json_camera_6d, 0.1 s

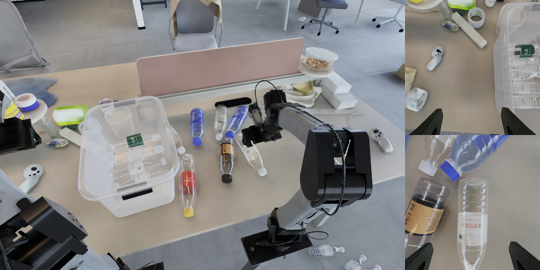R 206 16 800, -15 32 94, 94 -23 23, 92. L -440 21 494, -17 18 97, 95 -24 21, 70. Camera 719, 0 -67 -74
{"right": {"position": [0.206, 0.016, 0.800], "rotation": [-0.290, -0.920, 0.263, 0.945, -0.232, 0.232], "gripper": 0.092}, "left": {"position": [-0.440, 0.021, 0.494], "rotation": [-0.273, -0.953, 0.132, 0.947, -0.242, 0.212], "gripper": 0.070}}

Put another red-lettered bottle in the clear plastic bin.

{"right": {"position": [0.209, 0.026, 0.802], "rotation": [-0.281, -0.918, 0.281, 0.951, -0.225, 0.214], "gripper": 0.092}, "left": {"position": [-0.440, 0.021, 0.494], "rotation": [-0.271, -0.954, 0.130, 0.947, -0.240, 0.213], "gripper": 0.070}}
